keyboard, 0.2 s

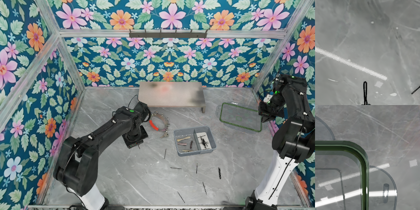R 512 731 499, -1 100 -2, 94 0 -34, 1. L -92 777 397, 4 100 6, 88 -6 47, 1. Camera 886, 0 78 63, 100 0 0

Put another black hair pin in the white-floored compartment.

R> x1 L> s2 x1
